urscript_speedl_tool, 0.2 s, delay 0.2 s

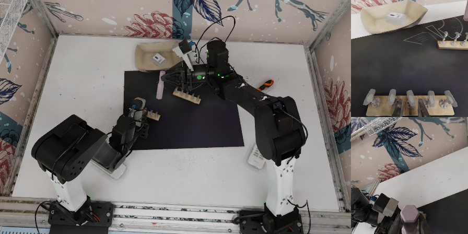R -22 704 468, -99 11 -5, 1 44 90, 19. L -102 858 406, 32 42 85, 94 -1 -35, 17. Camera 891, 2 91 42, 100 -2 0

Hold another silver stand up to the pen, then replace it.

speedl(in_tool([0.000, 0.000, 0.000, 0.00, 0.00, 0.00]), a=5) # right
rq_move(237) # right
speedl(in_tool([-0.064, 0.065, -0.015, 0.01, -0.20, 0.07]), a=5) # left
rq_move(205) # left
